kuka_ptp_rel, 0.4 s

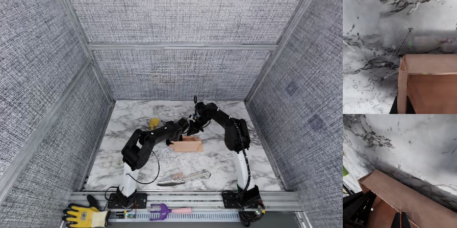R joints 20 135 113 -69 -40 14, 383 -45 54, -24 59 -77, 0 -80 -61, 2. L joints -40 117 84 -49 -8 -40, 325 55 25, 19 1 -98, 0 -100 -1, 5. Camera -124 72 881, 64 0 -77, 0 -100 0

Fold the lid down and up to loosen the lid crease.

R: PTP_REL {A1 2.31, A2 -2.67, A3 6.02, A4 -9.25, A5 13.02, A6 4.17}
R: GRIP(30.5)
L: PTP_REL {A1 -0.01, A2 -0.04, A3 -0.26, A4 0.19, A5 0.01, A6 0.02}
L: GRIP(0.0)
